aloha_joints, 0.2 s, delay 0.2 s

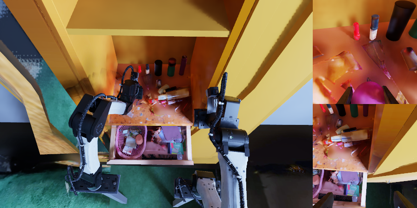R joints -3 48 62 -57 -7 -7, 245 -220 276, 74 10 -67, 13 -99 0, 75. L joints -18 115 57 29 -10 -5, 508 96 80, 88 -11 -46, -12 -99 0, 36. Camera -127 -37 895, 54 2 -84, 5 -100 2
[-0.312, 2.000, 1.002, 0.511, -0.168, -0.090, 0.39, -0.049, 0.841, 1.088, -0.990, -0.128, -0.117, 0.80]

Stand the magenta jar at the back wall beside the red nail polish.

[-0.266, 2.161, 1.293, 0.354, -0.332, -0.185, 0.23, -0.049, 0.841, 1.088, -0.990, -0.128, -0.117, 0.80]
